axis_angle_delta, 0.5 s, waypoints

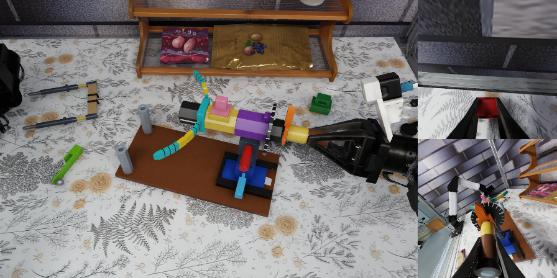R 275 -174 174, 28 96 -3, 84 -26 -47, 24. L 391 523 44, -7 86 -51, 100 8 0, 30. Camera -30 4 590, 59 -2 -81, -2 -100 1

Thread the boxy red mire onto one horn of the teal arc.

right position: 0.1 0.0 0.0; rotation: 0.28 0.96 -0.02 16.1; gripper: 0.0
left position: 0.3 -1.1 6.0; rotation: -0.06 0.66 -0.75 6.1; gripper: 0.0
